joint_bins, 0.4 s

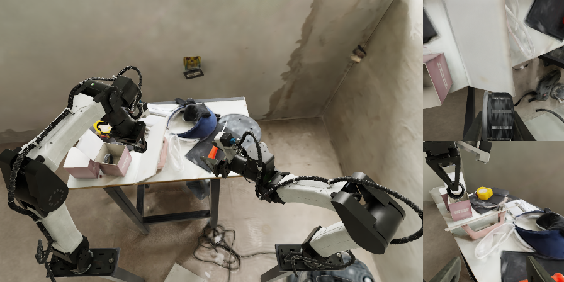R joints 42 85 34 42 -14 -1, 292 -42 188, 55 82 -17, 83 -56 -2, 66. L joints -23 106 104 -83 10 -7, 323 191 190, 2 -21 -98, -29 -94 19, 26. Camera -129 -31 863, 56 -2 -83, -2 -100 1

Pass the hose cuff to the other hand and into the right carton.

111 103 143 63 120 117 179 136 127 121 129 95 125 41
